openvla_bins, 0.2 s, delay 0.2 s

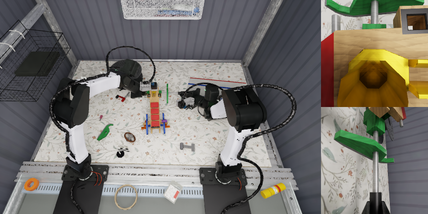R 116 -71 939, -71 -36 60, 1 -86 -51, 13. L -79 -76 950, 49 23 84, -2 97 -25, 21. Camera 818, -1 -56 -83

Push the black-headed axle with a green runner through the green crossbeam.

124 128 128 128 128 128 0 128 128 128 128 128 128 0
